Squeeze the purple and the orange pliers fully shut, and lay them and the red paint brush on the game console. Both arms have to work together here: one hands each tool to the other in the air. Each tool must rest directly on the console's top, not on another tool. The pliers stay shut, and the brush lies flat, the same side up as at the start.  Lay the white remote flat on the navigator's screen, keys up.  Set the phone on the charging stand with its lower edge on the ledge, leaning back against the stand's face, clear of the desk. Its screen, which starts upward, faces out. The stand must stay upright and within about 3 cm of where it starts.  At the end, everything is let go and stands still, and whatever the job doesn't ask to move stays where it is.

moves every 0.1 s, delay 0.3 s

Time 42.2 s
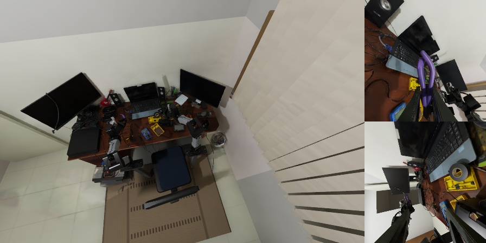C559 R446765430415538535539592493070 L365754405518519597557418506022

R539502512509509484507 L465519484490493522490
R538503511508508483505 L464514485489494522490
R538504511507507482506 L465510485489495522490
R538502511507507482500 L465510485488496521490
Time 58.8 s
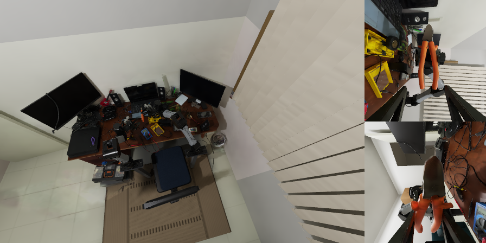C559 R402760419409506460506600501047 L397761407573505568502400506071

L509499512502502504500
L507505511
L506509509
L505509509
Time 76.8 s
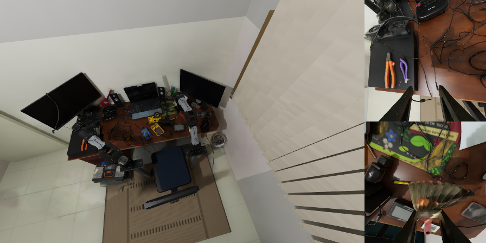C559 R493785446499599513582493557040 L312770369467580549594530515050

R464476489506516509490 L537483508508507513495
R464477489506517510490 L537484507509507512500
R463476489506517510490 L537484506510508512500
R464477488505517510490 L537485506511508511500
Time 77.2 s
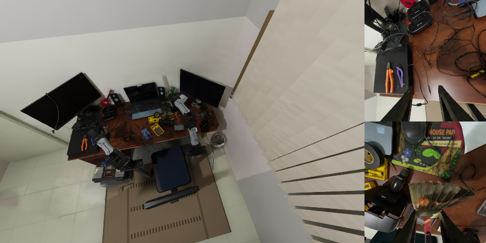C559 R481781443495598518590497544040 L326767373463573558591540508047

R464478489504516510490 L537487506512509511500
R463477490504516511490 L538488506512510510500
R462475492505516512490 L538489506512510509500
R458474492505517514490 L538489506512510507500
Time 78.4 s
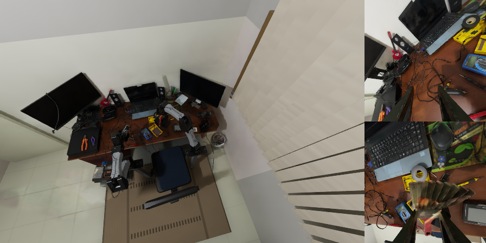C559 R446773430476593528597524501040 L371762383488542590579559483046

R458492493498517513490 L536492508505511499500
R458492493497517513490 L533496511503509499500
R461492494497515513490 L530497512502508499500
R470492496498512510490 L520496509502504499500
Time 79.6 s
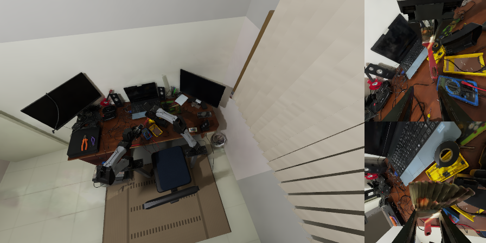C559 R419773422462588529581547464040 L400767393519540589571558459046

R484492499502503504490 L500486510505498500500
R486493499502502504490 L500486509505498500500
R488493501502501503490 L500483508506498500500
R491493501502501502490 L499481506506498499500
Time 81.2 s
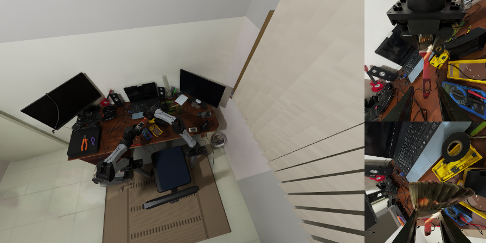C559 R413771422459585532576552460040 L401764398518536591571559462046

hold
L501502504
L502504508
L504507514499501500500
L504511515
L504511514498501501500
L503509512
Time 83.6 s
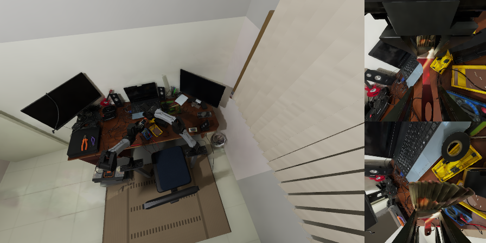C559 R413771422459585532576552460040 L403768408518537591571559462046

L501501500499501500460
L501501500499501500478
L500500500500500500481
L500500500500500500481
L500500500499500500481
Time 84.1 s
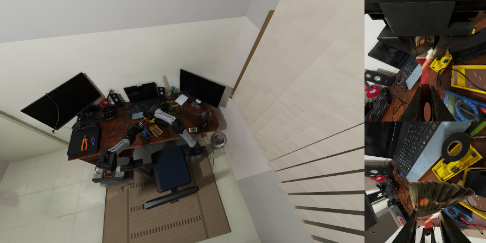C559 R413771422459585532575552460040 L404769408518537591571559461019

hold
hold
hold
hold
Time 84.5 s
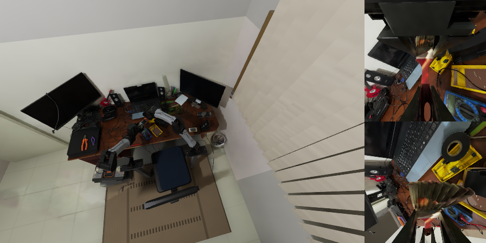C559 R413771422459585532575552459040 L404769408518538591570559461019

R499501500501499500519
R499501500501499500519
R500501500500499500516
hold
hold
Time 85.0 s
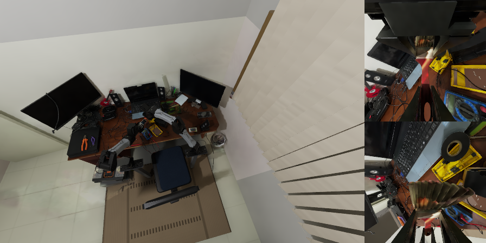C559 R413771422459585532575552460049 L404769408519538591570559461019

hold
R502498500
R505495499
R510489499
R515483499
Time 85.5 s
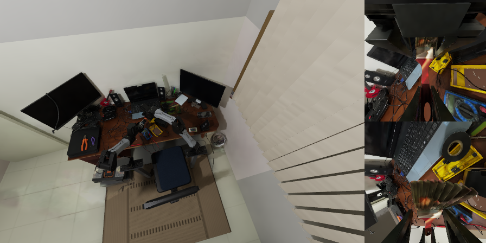C559 R412771422458585532576552460058 L404769408519538591570559461019

R523479498499501499500 L493500498
R529473496 L486500496500498500490
R534476496499503500500 L475499492500495500490
R539483497498505500500 L468497488501494500490
R540493497496506499500 L464499484500493500490
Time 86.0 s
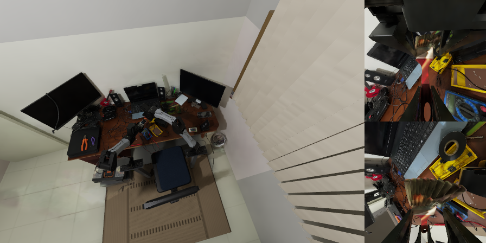C559 R415770420460587530578549461058 L403769408518538591571559461019

R539498496495506498500 L463507481498493500490
R536497496496506499500 L463511480497492499490
R536496496496507500500 L463511480497492499490
R537495495496508501500 L464510480497492499490
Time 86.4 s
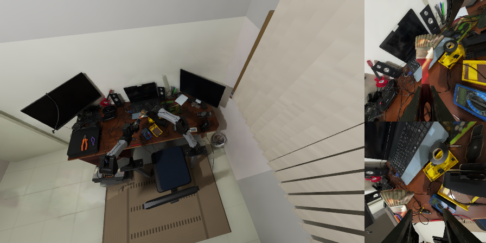C559 R425768418463588529578546458058 L391765406509537593574559469019

R537495496496508502500 L464510481497492499490
R536496496496509502500 L465511481497492499490
R536497496496509502500 L466512482496492498490
R535498496497509502500 L466512482496492498490
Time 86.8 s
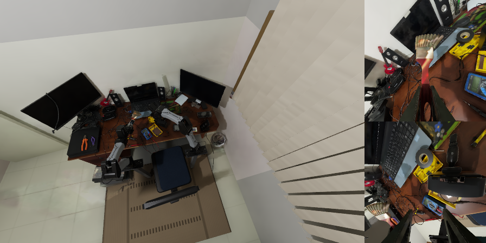C559 R435770416467591526578542452058 L376764401497538593578558479019

R536499496497509502500 L466510483496491497490
R536500496497509502500 L466506484496491497490
R536500496497509502500 L466502486496492497490
R535501496496510502500 L464496489497492497490
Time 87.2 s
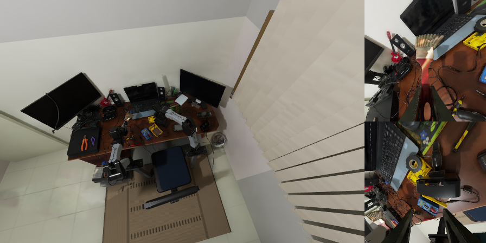C559 R446771415470592525575539446058 L361766396485541590582556488019

R534502495496510502500 L464495491498492497490
R534503495496510502500 L464498491497493495490
R534504495497510502500 L464499491497493495490
R534505495497510502500 L464498492497493494490
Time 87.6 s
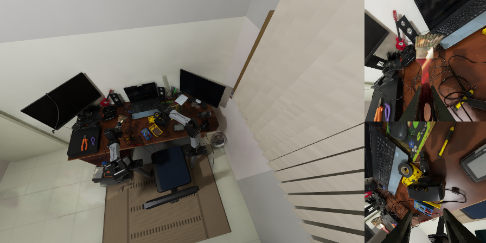C559 R456773414472593524571537440058 L347767390474547584585552497019

R534506494497511501500 L465498492497494494490
R533507493496511501500 L464499491498494493490
R533508494496511502500 L464499490498494493490
R533509494497511502500 L465500490498495493490
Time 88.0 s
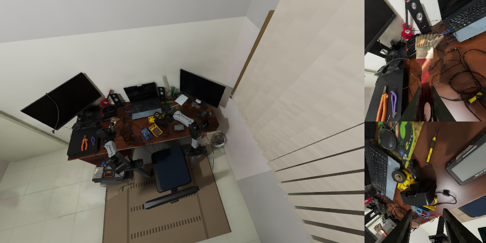C559 R466776412474594523566535434058 L333767386468553578588547505019

R533509493497511502500 L465500491499495493490
R532510492496511502500 L465501490500496493490
R531510493496512502500 L465502490500496492490
R531512493496512501500 L465502489500496492490
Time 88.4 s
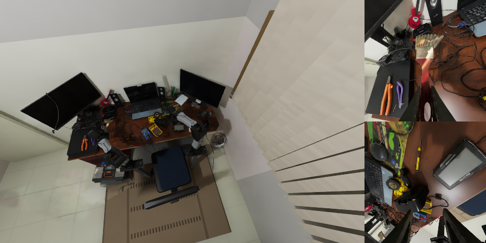C559 R475779411476594522560532427058 L319767382464559572591539513019

R531512492496513501500 L465502490501497492490
R531512492496513501500 L465503489502497493490
R531512493496513502500 L466504490502497493490
R531513493496514502500 L466504490502498493490
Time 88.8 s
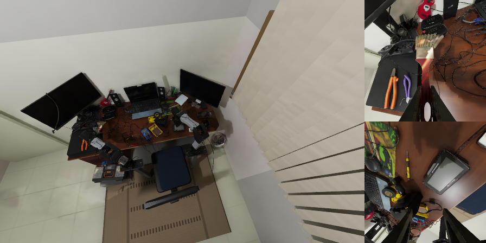C559 R485783409478595521553529421058 L305768377464564568593531521019

R531514493496514502500 L466504490503498493490
R530514492496514502500 L465504490504499493490
R530514492496514502500 L465505490504499493490
R529513491496515502500 L465505491505500494490
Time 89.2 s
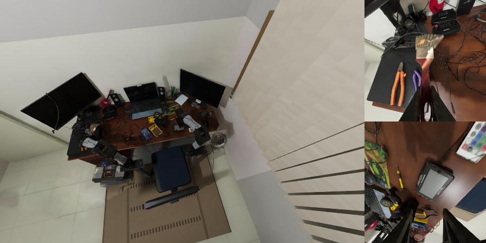C559 R494787408481596520544526414058 L291770372464567565593524527019

R529513491496515502500 L465505492505500495490
R529515492496516501500 L465505492505500495490
R528516492495516501500 L465505492506501496490
R525520492492515500500 L464505492506501497490
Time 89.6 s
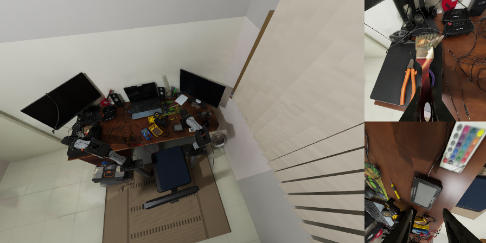C559 R503792406483597518532523408058 L277771366466568565593516532019

R522523492490514500500 L464506492506501497490
R515527493488510499500 L464506492507502497490
R510530492486508498500 L464507492507502498490
R506524493488505499500 L465507492507502499490
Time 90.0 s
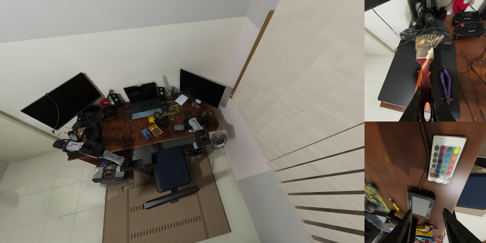C559 R511797405485598516519518404058 L263773362466566567593511536019

R504517495491505499500 L470507494507502500490
R503509498495504500500 L479506497506502500490
R502504499497504500500 L486510499505503500490
R502501501499504500500 L489513500505503500490
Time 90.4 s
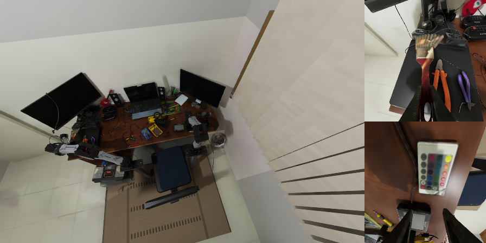C559 R514805403489599503515505401058 L249774357466563569592509537019

R502500501499504500500 L491516500504503499490
R502500501499504500500 L492516499504502499490
R502500502499504501500 L494513500503502500490
R502499502500504501500 L497511501503502500490
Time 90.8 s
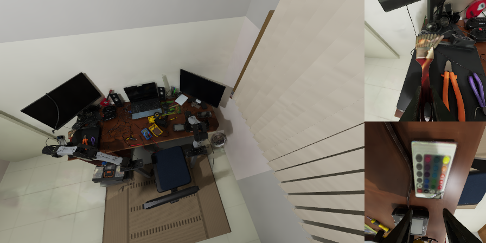C559 R514806403489599500515502401058 L243776356465560572592509537019

R501499502 L499511501503502500490
R500498502 L500513502502502499490
R500498501 L501516501502502498490
R500498501 L502518501502502498490
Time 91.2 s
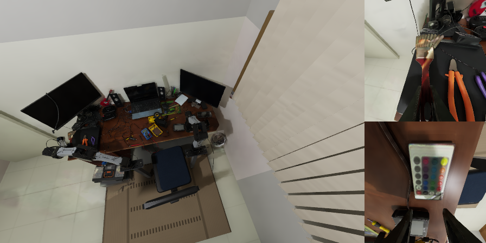C559 R514807403489599500512501401058 L241779355465559572592509537019

R499498501 L502515501502502498490
R499498501 L504513501502502497490
R500498501 L505513501502502497490
R500499501 L505513501502502497490
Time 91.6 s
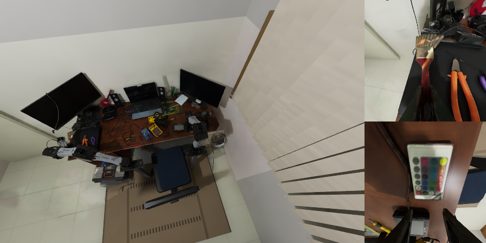C559 R514807403489599500511501401058 L240780355464559573592510537019

R500499501 L505513501502501497490
L505512501502501497490
L505511501501501496490
L503507501
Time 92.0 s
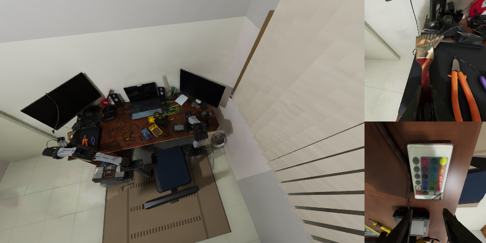C559 R514807403489599500511501401058 L240781355464558573592510537019

L502503500
hold
L500497500
L500497500
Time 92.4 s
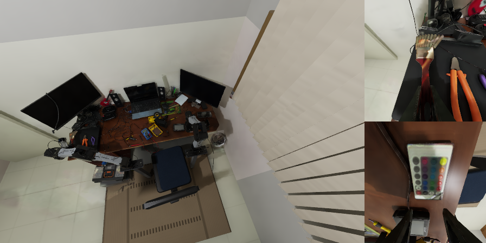C559 R514807403489599500511501401058 L241784356467558574593507536019

L500497500
L499497500
L499497500
L499497500
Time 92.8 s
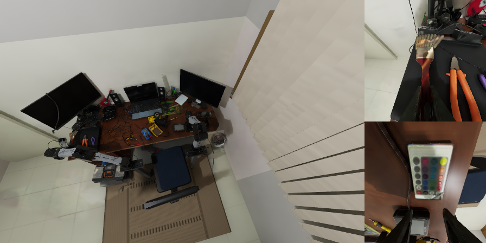C559 R514807403489599500511501401058 L241784356467558574593506536019

L499497500
L499497500
L499497500
L499497500
L499497500
L499497500
L499497500
L499497500
L499497500
R500504500498500499505 L499501499
R501509500495500498505 L499504499
R504514499493500498505 L499511499500499499490
R507518497491500497500 L499517498500499497490
R512515497493500498500 L501525498500499495490
R513509498496499498500 L501529497499499494490
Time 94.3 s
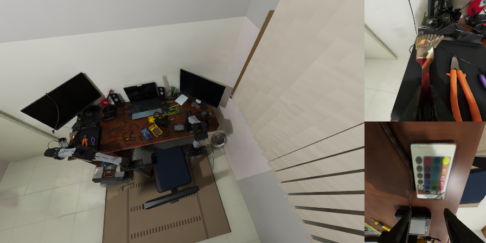C559 R514807404489599499511501401062 L241784356467558574593507536019

R511506498498498499500 L502528498499499494490
R509506497498498499500 L501525498500499495490
R509506497498498499500 L501521499500499496490
R510506496497498499500 L501520499500499496490
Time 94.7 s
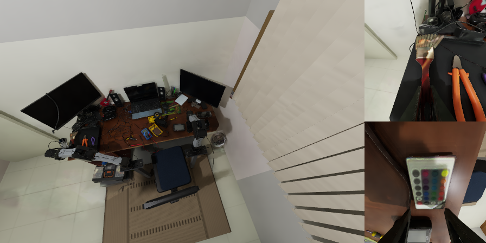C559 R518810404490599495508496400064 L241787355468559574593506536019

R508506495497498499500 L502520499500499496490
R508506495497497499500 L502521499500499496490
R508507494497498499500 L503521499500499495490
R508507494497498499500 L503523499499499495490
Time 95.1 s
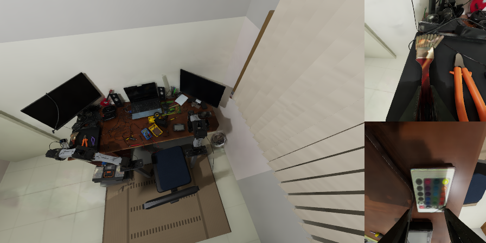C559 R520810405490599496508497400064 L240789355468559574593505536019

R505507494497498499500 L504522499500499495490
R503507493497498499500 L503520499500499495490
R502507493497498499500 L504518499500499495490
R502507493496498499500 L504518499500499495490
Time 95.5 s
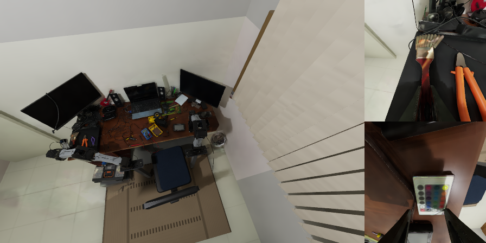C559 R522810405490599496508497400064 L240790355468559574593505536019

R502507493496498499500 L504518499500499495490
R502507493496499499500 L504517499500499495490
R501506493497499499500 L504516499500499496490
R501505494497499499500 L503512499500499497490
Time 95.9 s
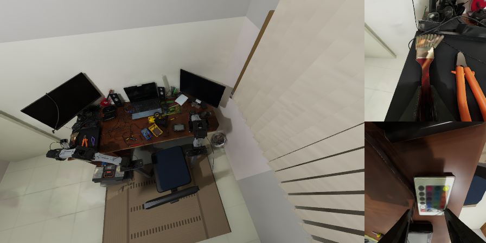C559 R523810405490599496509497400064 L240791355468559574593505536019

R501505493497500499500 L502506499
R501505494 L500502499
R501505495
R501505494
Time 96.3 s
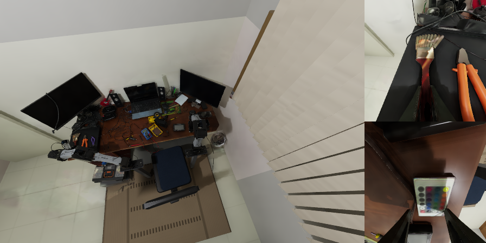C559 R523810405490599496510497401064 L241795355470560574593502536019

R501501494500500499500
R501497494502500500500
R501494493504500500500
R501491492506500500500
R500491496505500500500
R500493499504500500500
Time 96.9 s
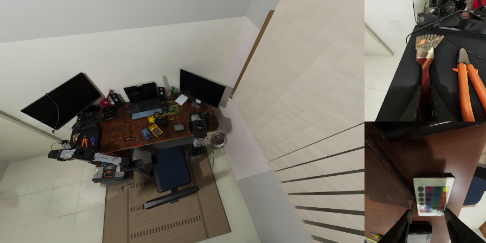C559 R523810404490599496510497401064 L241795355470560574593501537019

R500497499
R500497498
R500497498
R500497499
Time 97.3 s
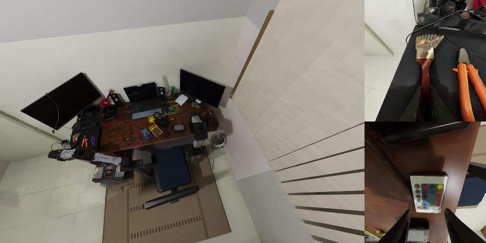C559 R523808403490599499510500401064 L241795355470560574593501537019

R500498499
hold
hold
hold
R501502501499501499500
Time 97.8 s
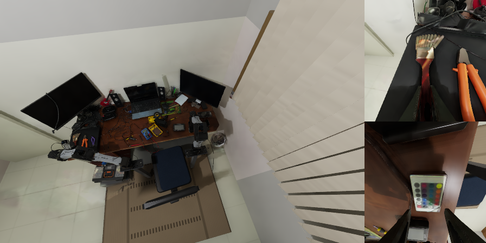C559 R523808403489599500510501401064 L241795355470560574593501537019

R501505500497501499500
R501508500496501499500
R501510500495501499500
R501510501495501499500
R501510502495501499500
R501506504496501499500
